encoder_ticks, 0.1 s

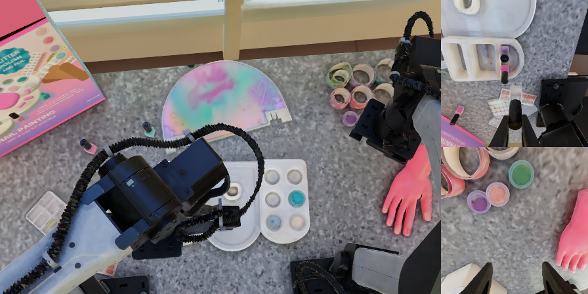R joints -16 85 57 -62 2 21, 230 -300 84, -1 -3 -100, -59 -81 3, 53. L joints -54 74 65 -85 0 38, 108 83 164, -4 5 -100, -100 3 4, 14. Camera 56 -4 815, 25 -2 -97, -9 -100 0
1871,3015,2692,1345,2072,2282,53,1435,2886,2786,1086,2046,2478,14

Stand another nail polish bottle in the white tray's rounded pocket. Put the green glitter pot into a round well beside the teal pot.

1824,3110,2789,1357,2055,2240,54,1411,2861,2720,1165,2047,2418,8
